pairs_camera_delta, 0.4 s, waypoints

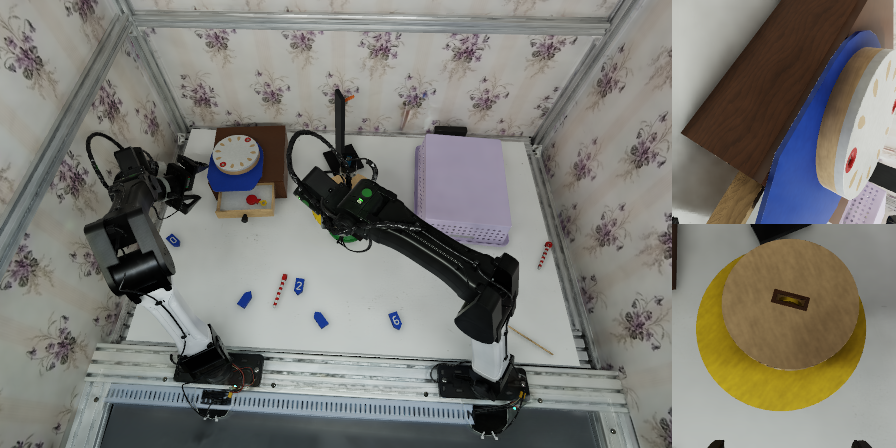R 26 -32 840, 5 -13 99, 100 3 -4, 56. L -367 -114 1031, 43 -24 87, 36 -84 -41, 90. Camera 950, -1 -50 -86

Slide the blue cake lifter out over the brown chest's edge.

R: position x=+0 y=+0 z=+0 rotation rx=+0.1 ry=+0.1 rz=+0.0 grip=+1 | L: position x=+6 y=+13 z=+44 rotation rx=-4.4 ry=-1.2 rz=+1.9 grip=-1
